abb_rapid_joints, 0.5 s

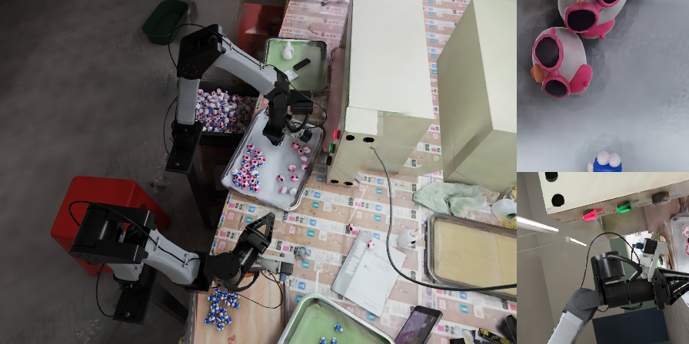R joints 2 94 25 67 -64 100, 326 -69 186, 42 91 -1, -18 7 -98, 44. L joints 11 104 63 -49 0 25, 305 289 31, 1 0 -100, -25 -97 0, 25. Camera 355 -402 974, -8 51 -86, 99 16 0
T_ROB_R: MoveAbsJ [1.6,93.5,25.2,66.8,-63.7,99.6], vmax, fine, tool0;
T_ROB_R: g_MoveTo 43.9;
T_ROB_L: MoveAbsJ [10.8,103.7,63.1,-48.7,0.1,25.1], vmax, fine, tool0;
T_ROB_L: g_MoveTo 25.3;

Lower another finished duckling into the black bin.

T_ROB_R: g_MoveTo 44.0;
T_ROB_L: MoveAbsJ [18.9,89.5,59.7,-56.3,0.2,21.4], vmax, fine, tool0;
T_ROB_L: g_MoveTo 19.0;
